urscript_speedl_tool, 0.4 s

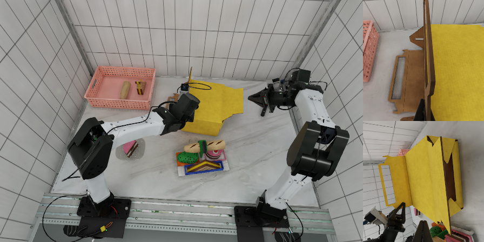R 297 642 553, -72 52 46, 47 85 -23, 0. L 16 682 538, 14 57 81, 99 0 -17, 2. Camera 856, 1 83 56, 100 -1 0

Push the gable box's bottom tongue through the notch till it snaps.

speedl(in_tool([0.000, 0.001, -0.001, 0.00, 0.00, 0.00]), a=5) # right
rq_move(255) # right
speedl(in_tool([0.000, -0.001, 0.000, 0.01, 0.00, 0.00]), a=5) # left
rq_move(255) # left
